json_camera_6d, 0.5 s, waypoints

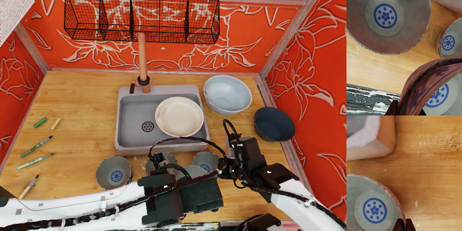R 176 182 681, -24 13 96, 97 12 22, 5. L 12 222 535, 10 27 96, 90 -43 3, 16. Camera 717, 7 -56 -83
{"right": {"position": [0.176, 0.182, 0.681], "rotation": [0.088, -0.985, 0.151, 0.968, 0.120, 0.222], "gripper": 0.005}, "left": {"position": [0.012, 0.222, 0.535], "rotation": [-0.424, -0.860, 0.284, 0.900, -0.435, 0.030], "gripper": 0.016}}

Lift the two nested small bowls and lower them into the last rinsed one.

{"right": {"position": [0.177, 0.191, 0.687], "rotation": [0.092, -0.982, 0.164, 0.971, 0.125, 0.204], "gripper": 0.000}, "left": {"position": [0.012, 0.222, 0.535], "rotation": [-0.424, -0.860, 0.284, 0.900, -0.435, 0.030], "gripper": 0.000}}
